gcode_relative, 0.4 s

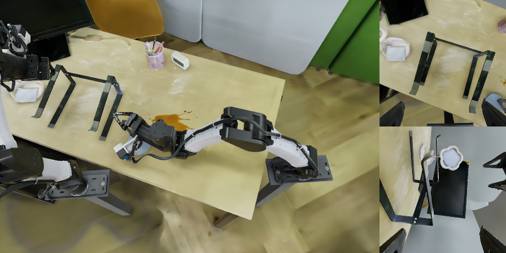R 190 227 138, 54 84 2, -16 8 98, 87. L 279 441 307, 48 -2 -88, -1 -100 1, 92. Camera -234 -3 955, 42 -1 -91, -6 -100 -2

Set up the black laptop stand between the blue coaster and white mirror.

T1 G91 G1 X-0.6 Y0.3 Z0.7 A0.2 B0.4 C-0.3 S88.0
